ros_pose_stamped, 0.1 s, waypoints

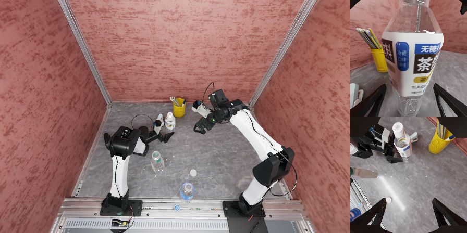R 355 -90 241, 27 44 -86, 78 -63 -8, 90. L 440 86 80, 57 -82 -6, -82 -57 3, 90. Camera -118 51 875, 64 -1 -77, 1 -100 2
right_pose: {position: {x: 0.3547, y: -0.0905, z: 0.2406}, orientation: {x: -0.874, y: -0.407, z: -0.221, w: 0.147}}
right_gripper: {position: 0.0901}
left_pose: {position: {x: 0.4402, y: 0.0859, z: 0.0803}, orientation: {x: 0.648, y: -0.329, z: 0.604, w: 0.327}}
left_gripper: {position: 0.0904}

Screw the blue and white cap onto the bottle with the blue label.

right_pose: {position: {x: 0.3266, y: -0.0825, z: 0.2396}, orientation: {x: -0.825, y: -0.464, z: -0.264, w: 0.185}}
right_gripper: {position: 0.0909}
left_pose: {position: {x: 0.4211, y: 0.1136, z: 0.1083}, orientation: {x: 0.637, y: -0.336, z: 0.613, w: 0.324}}
left_gripper: {position: 0.0909}
